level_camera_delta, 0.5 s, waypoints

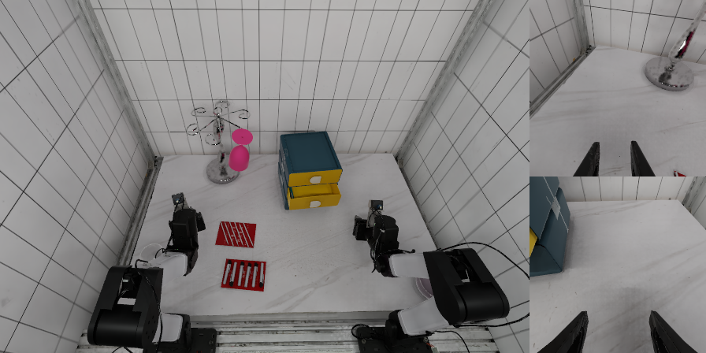R 368 830 500, 7 47 88, 100 -2 -7, 60. L -263 782 499, -26 39 88, 95 -5 31, 26. Camera 906, 0 77 64, 100 -1 0

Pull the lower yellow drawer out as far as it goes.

R379468458504485501499 L595510396425514499489
